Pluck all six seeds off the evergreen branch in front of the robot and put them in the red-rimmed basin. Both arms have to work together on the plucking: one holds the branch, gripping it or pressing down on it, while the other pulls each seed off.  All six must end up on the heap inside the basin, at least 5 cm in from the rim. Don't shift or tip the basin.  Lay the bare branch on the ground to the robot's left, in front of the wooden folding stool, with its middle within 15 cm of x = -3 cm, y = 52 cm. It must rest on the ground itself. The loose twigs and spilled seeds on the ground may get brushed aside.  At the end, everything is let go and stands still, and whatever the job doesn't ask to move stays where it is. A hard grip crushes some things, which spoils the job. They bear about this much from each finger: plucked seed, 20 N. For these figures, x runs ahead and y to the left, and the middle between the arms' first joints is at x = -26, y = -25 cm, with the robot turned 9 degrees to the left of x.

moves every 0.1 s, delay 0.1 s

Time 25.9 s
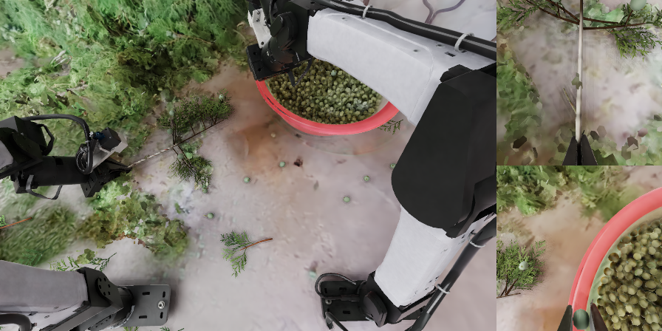C566 R510609359479582553593501536013 L426638306556574537555501417002

R531478505503507502500
R533480504502507502500
R542481505502509502500
R533481505502507502500
R531483504503506502500
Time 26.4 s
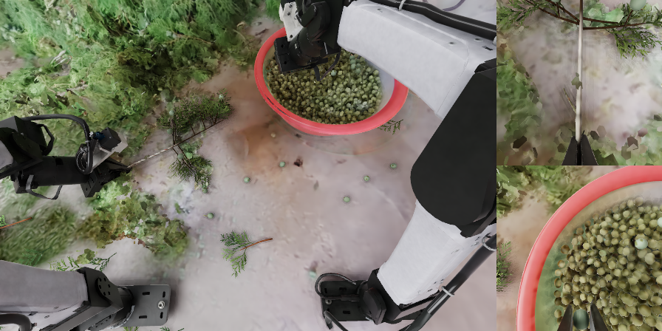C566 R525608362485582555597501526013 L426638306556574537555501417003

R532485504503506502500
R537487506503507502500
R530484506504506502500
R521488505504504502500
R515491504504502502500
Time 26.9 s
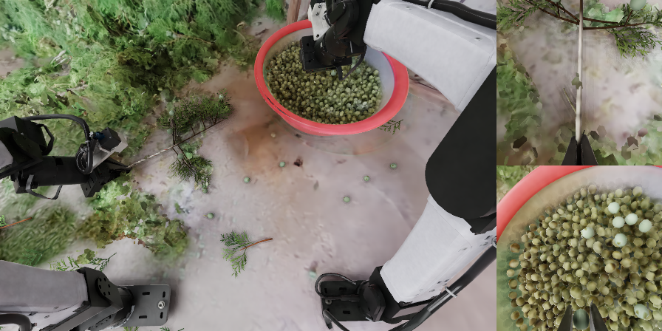C566 R536610363490583554599501517013 L426638306556574537555501417003

R515493504503502502500
R515493503503502501500
R512493503503501501500
R509494503503501501500
R508492503503501501500
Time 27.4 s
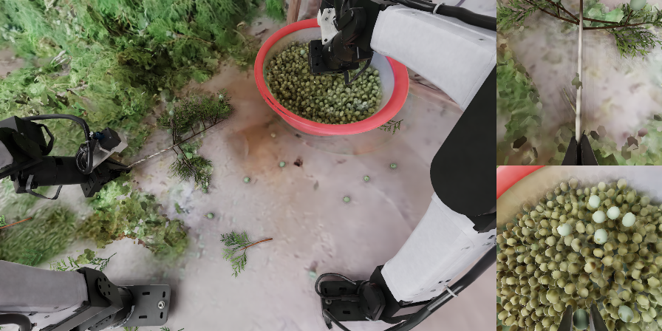C566 R542614364492583555599501513013 L426638306556574537555501416003

R508493503503501501500
R509494503503500501500
R509494503
R507492503
R503490503
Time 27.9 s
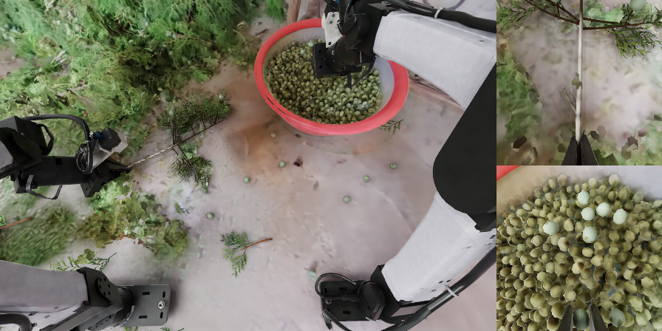C566 R544615364493583555599500511013 L426638306556574537555501416003

R501489503
R501489503
R501489503
R501489503
R501489503
R500489503
R499490502
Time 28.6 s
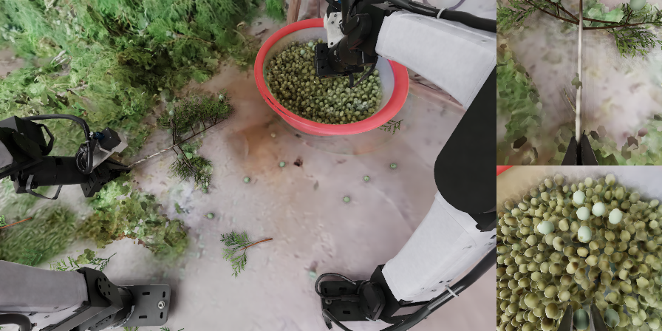C566 R545615364493583555599500512013 L426638306556574537555501416003

R499490502
R499490502
R499492502
R500495502
R500497502
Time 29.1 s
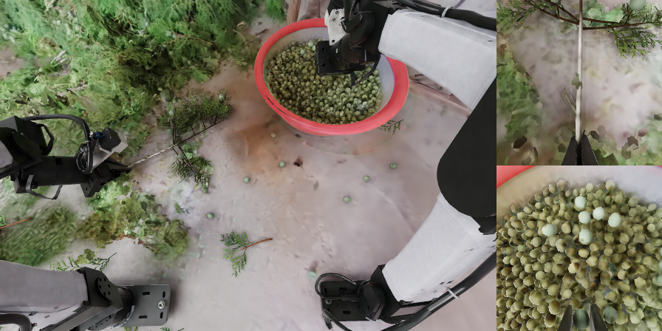C566 R545613364492582557599501512013 L426638306556574537555501416003

R500497502
R500497502
R500497502
R500499501
hold
hold
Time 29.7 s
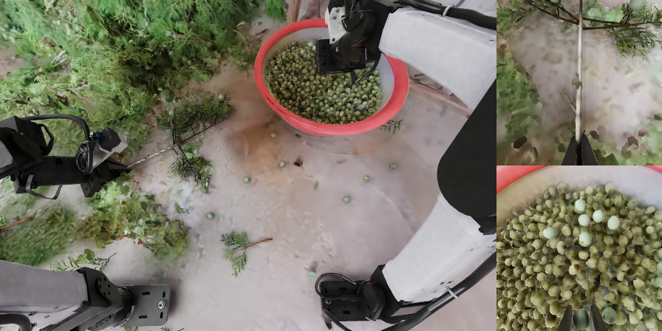C566 R545613364492582557599501512013 L426638306556574537555501416003

R500497500500501500517
R500493500500501500517
R483481496500497500510
R466472491500494500500
R455474489501492501500
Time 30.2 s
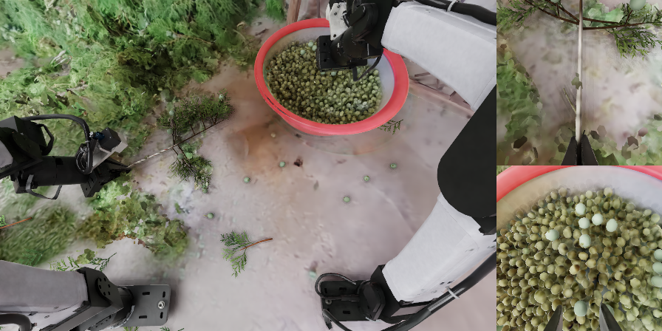C566 R544610364492582557599501513030 L426638306556574537555501416003

R449481488502490501500
R455492487500492501500
R457502486499493500500
R456505486499493500500
R456506486499492500500
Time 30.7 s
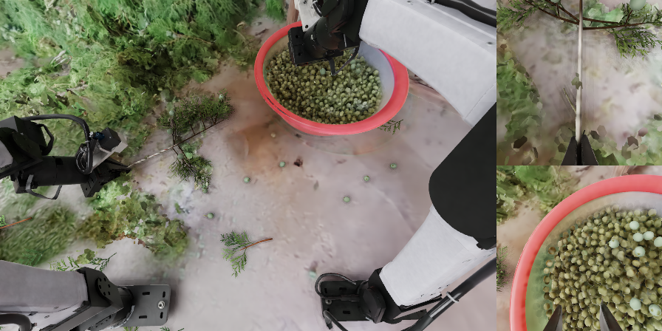C566 R523602360482580558596501528030 L426638306556574537555501416003

R457508486499492500500
R457510487499493500500
R457513487499493500500
R456516487499493500500
R457519487498493499500
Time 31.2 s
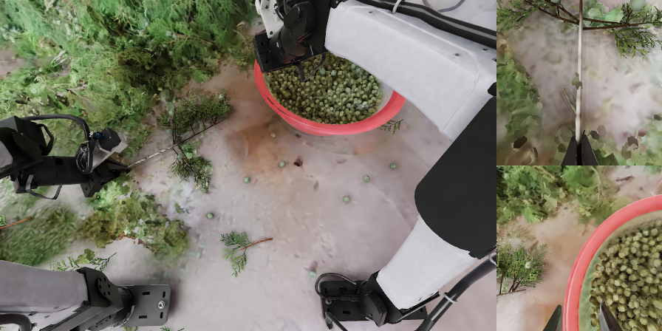C566 R507601357473577557592502540030 L426638306556574537555501416003

R458524486497493498500
R458527487496493498500
R457529489496493498500
R457529490496493498500
R456528489497493498500
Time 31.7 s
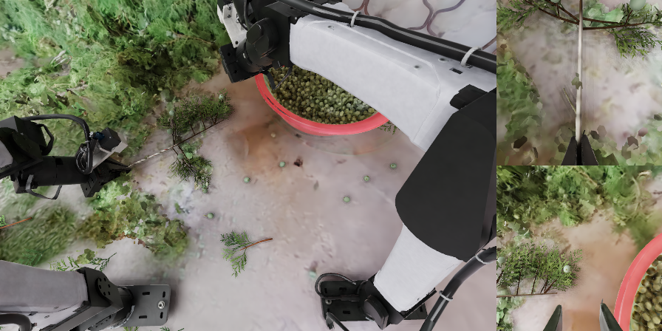C566 R490602352465576555586502551030 L426638306556574537555501416003

R455528489497493498500
R456528488497493497500
R456530488497493497500
R457531488497493497500
R458531489498493497500
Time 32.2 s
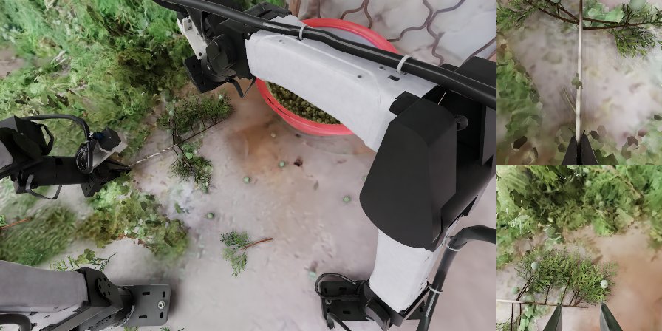C566 R471605348457575551578502562030 L426638306556574537555501416003

R457532488498492497500
R457534487498492497500
R457534487498492496500
R462544488497492496500
R468552489497493496500
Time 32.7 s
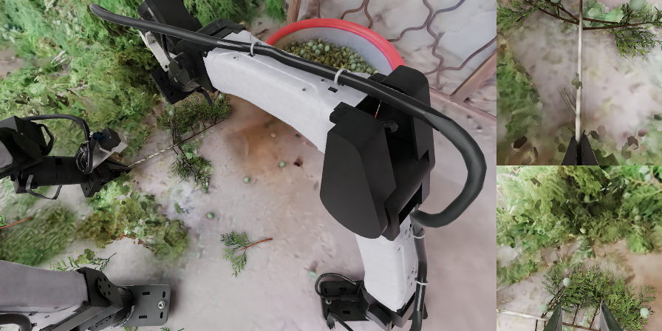C566 R454608345451573548572502570030 L426638306556574537555501416003

R477555490497494495500
R487555494496497494500
R494552497496498494500
R497550499496499495500
R499548498496500495500
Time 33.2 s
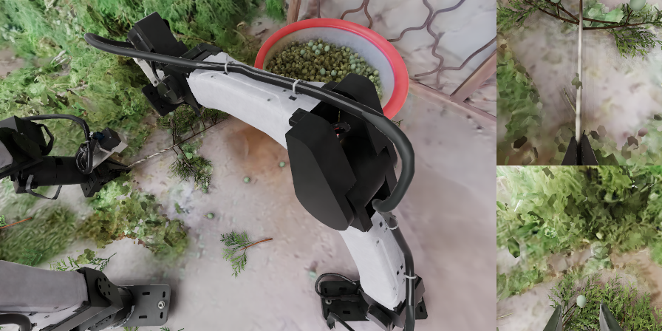C566 R448617345449572547569501572030 L426638306556574537555501416003

R501548496495500494500
R503549494494500493500
R504550494494500493500
R504549495495500494500
R505548495495500494500
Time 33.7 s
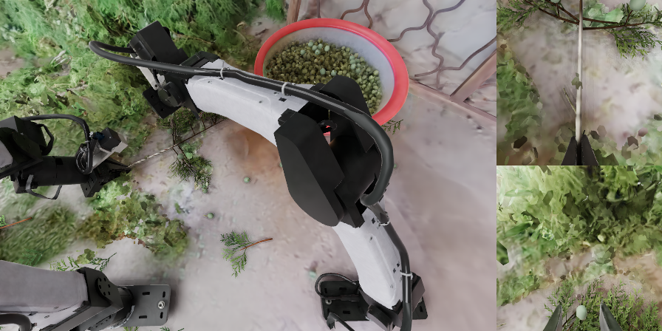C566 R447620347449571548569501572030 L426638306556574537555501416003

R507551495494500493500
R508552493493500492500
R509550493493500492500
R509546492493500492500
R508543493494500493500
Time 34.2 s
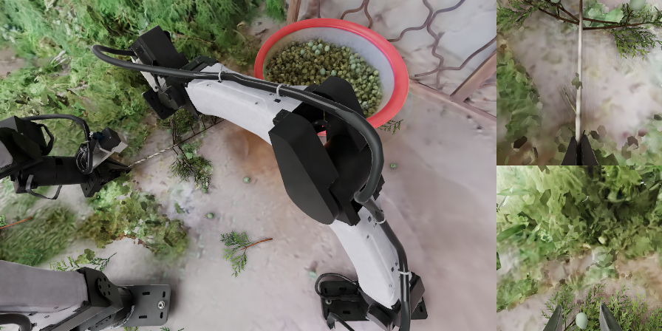C566 R446622348448571548569501572030 L426638306556574537555501416003

R508543493494500493500
R508543492494500493500
R508538493494500493500
R505524496496500496500
R503507498
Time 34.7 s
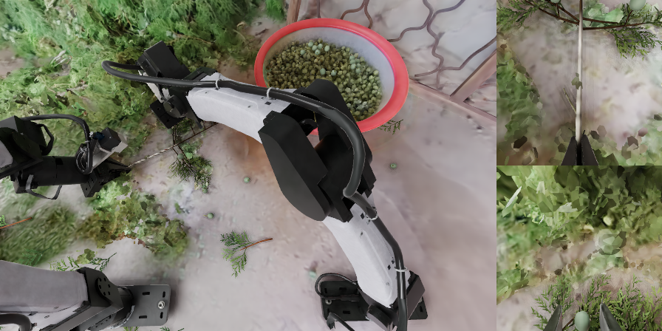C566 R448632346452576545569501572030 L426638306556574537555501416003

R501498500
R500497500
R500496500
R500496500
R500496500
R500496500
R500496500
R500496500
R499495500
R499495501
R499495501
R499495501
R499495501
R499495501
R499495501
R499495501
R499495501
R499495500501500500495
R499495500501500500495
R498495501501500501494
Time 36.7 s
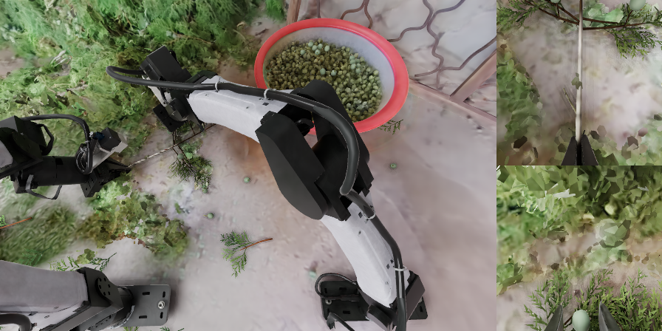C566 R449635345453577543569501572027 L426638306556574537555501416003

R498495501501500501494
R498495501501500501494
R498495501501500501494
R499496501501500500494
R499497501501500500494
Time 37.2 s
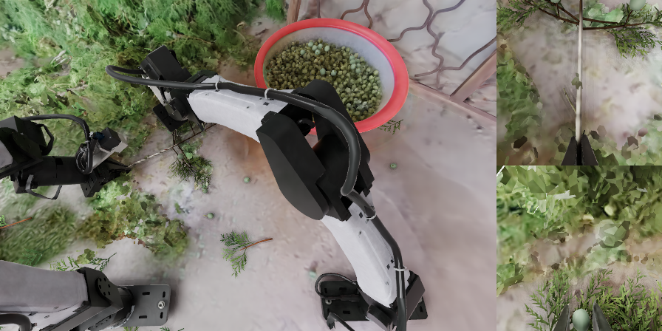C566 R448634346453577544569501572017 L426638306556574537555501416003

R499498501
R499498500
hold
R499498500
R499487500
R498475500
R509460503500502501500
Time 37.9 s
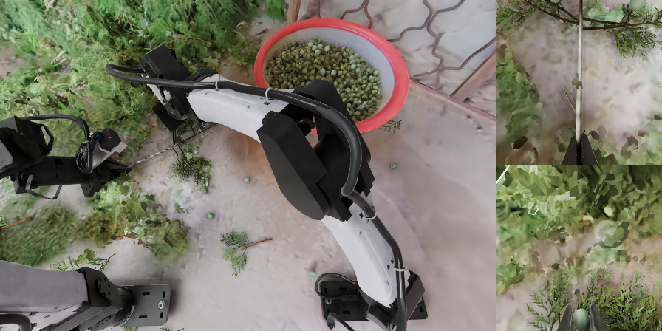C566 R449632345454578543569501572014 L426638306556574537555501416003

R519449506501504502500
R531456511501507502500
R538468515501509502500
R544485514499510500500
R534507505496508497500
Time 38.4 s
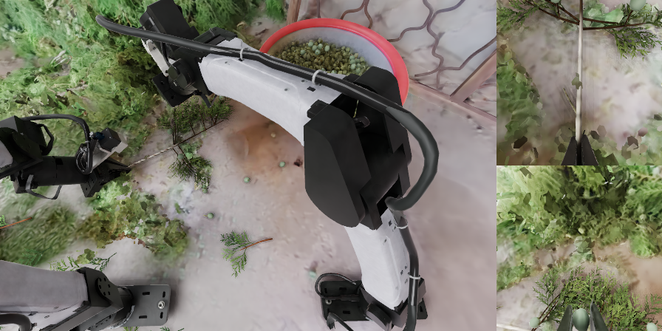C566 R459610350454573550574501567013 L426638306556574537555501416003

R534516502494508496500
R538518501493509496500
R546513504493510496500
R537508505495509498500
R536506505496509498500
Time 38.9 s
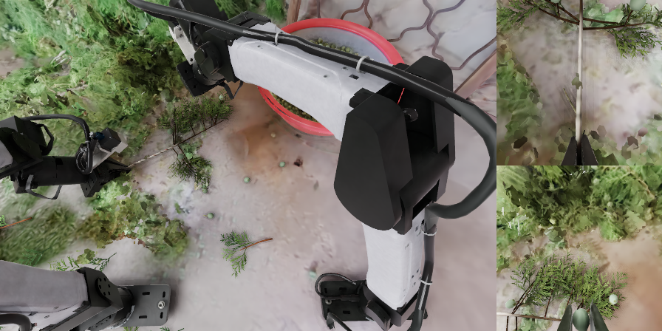C566 R472608353460576552580501560013 L426638306556574537555501416003

R538509502495509498500
R545510503494510497500
R536512503495508497500
R536511503495509498500
R538512502495509498500
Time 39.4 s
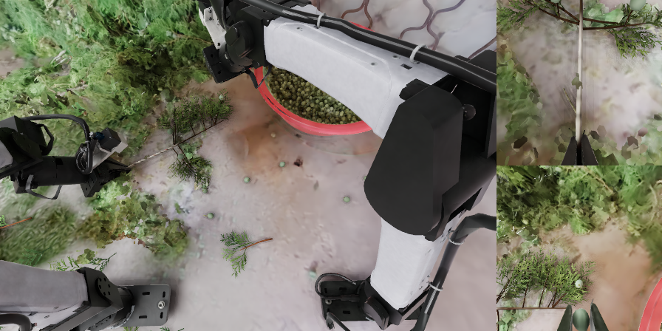C566 R485604355464576555585501553013 L426638306556574537555501416003

R545512503494510497500
R535513502495508498500
R535512502495508498500
R537513501494509498500
R545512504494510498500
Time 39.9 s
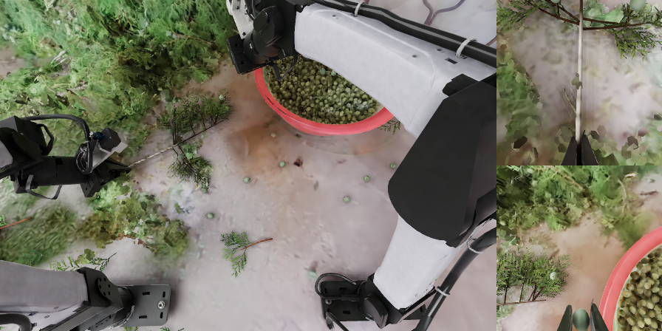C566 R497601358470576557589501545013 L426638306556574537555501416003

R534514502494508498500
R534515501494508498500
R536516501494508498500
R544514504494510498500
R535515502495508499500
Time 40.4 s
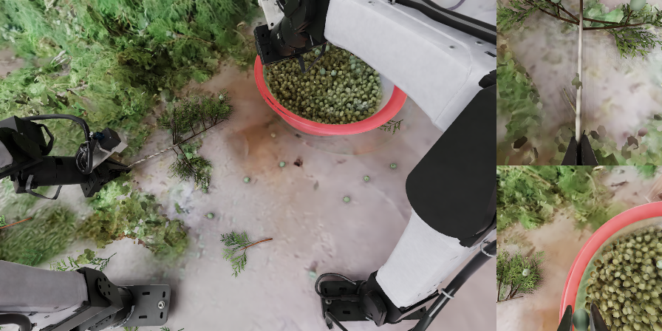C566 R514599361478578558594501534013 L426638306556574537555501416003

R533518502495507499500
R534523501495507499500
R540525503494508499500
R532524501495507499500
R523527500495505499500
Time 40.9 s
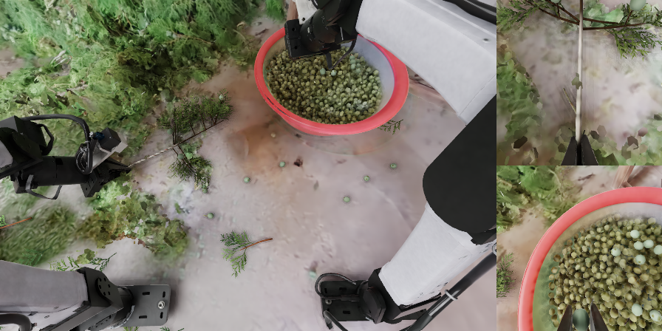C566 R528600364485579560597501523013 L426638306556574537555501416003

R517531498495503499500
R517532498495503499500
R517532497494503499500
R514531497494503499500
R511529497495502499500
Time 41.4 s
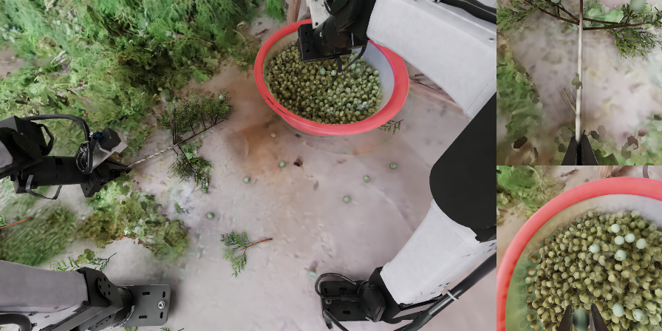C566 R534603365487579560598501519013 L426638306556574537555501416003

R510530496495502499500
R510531496494502499500
R511530496494502499500
R511530496494502499500
R508530495494501499500
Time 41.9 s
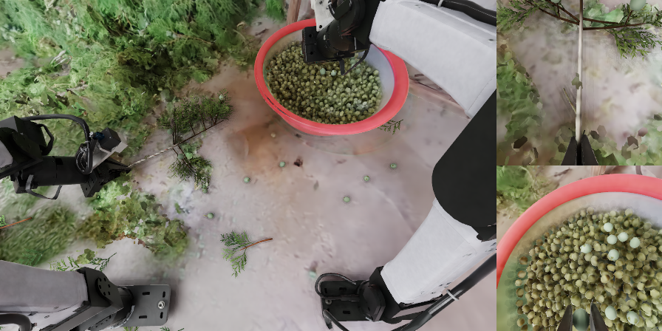C566 R536605366488578561598501518013 L426638306556574537555501416003

R506529495494501499500
R504527495494500499500
R504526495494500499500
R504526495494500499500
R504526495494501499500
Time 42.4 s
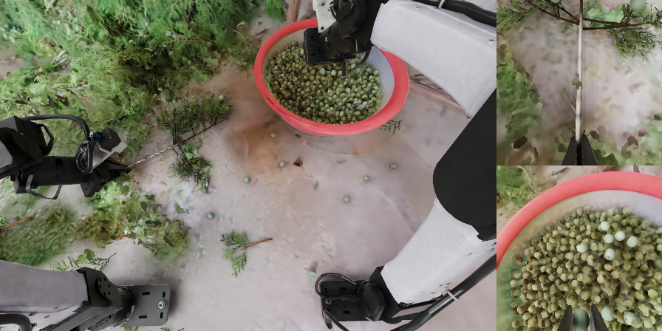C566 R537607366489579561598501517013 L426638306556574537555501416003

R503524496494501499500
R501519497495500500500
R501515498496500500500
R500510499
R499505499
